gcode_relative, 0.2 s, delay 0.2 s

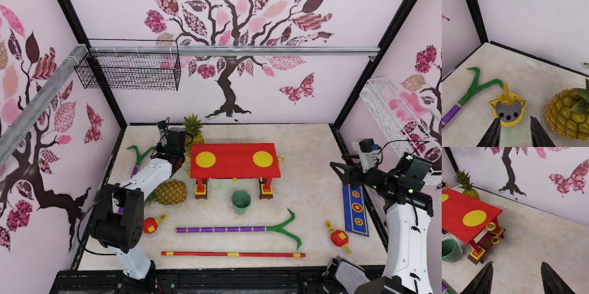R 298 -323 296, 81 47 -36, 51 -86 2, 54. L 484 278 170, 79 37 -50, 44 -90 3, 33. Camera -118 65 880, 63 -1 -77, -1 -100 0

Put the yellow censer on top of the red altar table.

T1 G91 G1 X0.2 Y0.3 Z0.5 A0.0 B0.0 C0.0 S54.1
T2 G91 G1 X-0.4 Y-0.2 Z-2.6 A-0.1 B0.3 C-0.3 S32.7
